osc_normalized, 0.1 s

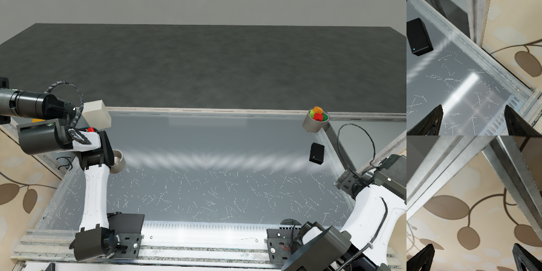R -177 -527 478, 5 -98 18, 63 -11 -77, 95. L -156 488 139, -40 43 -81, 74 68 0, 77. Camera 119 3 715, -65 -2 -76, -3 100 0

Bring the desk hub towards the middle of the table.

[-0.089, -0.009, -0.008, 0.029, -0.046, -0.010, -1.00, -0.095, -0.001, -0.006, -0.004, 0.000, 0.056, -0.60]
